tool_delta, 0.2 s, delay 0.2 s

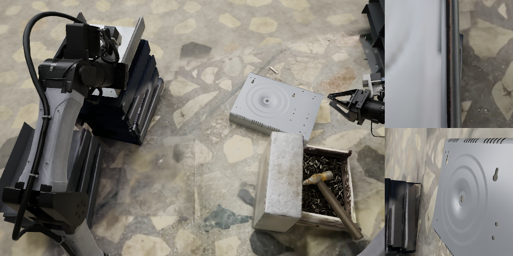R 372 704 467, -71 36 61, 43 90 -3, 39. L -241 563 488, 13 76 63, 98 0 -20, 3. Camera 862, -7 87 48, 100 8 0

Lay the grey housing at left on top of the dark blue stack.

R499572519488501514501 L498501503499499500497
